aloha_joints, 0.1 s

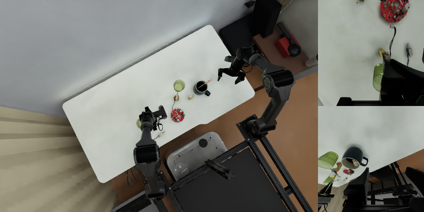R joints -18 122 -70 11 64 16, 297 -350 151, -28 25 -93, -65 -76 -1, 99. L joints -20 123 -64 -12 31 86, 324 147 89, -1 -13 -99, -99 14 0, 11. Camera 225 162 1258, 13 -7 -99, -50 -87 0
[-0.353, 2.153, -1.112, -0.205, 0.545, 1.498, 0.12, -0.306, 2.134, -1.224, 0.192, 1.113, 0.275, 0.99]

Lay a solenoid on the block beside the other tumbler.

[-0.355, 2.159, -1.112, -0.211, 0.536, 1.497, 0.00, -0.306, 2.134, -1.224, 0.192, 1.113, 0.275, 1.00]
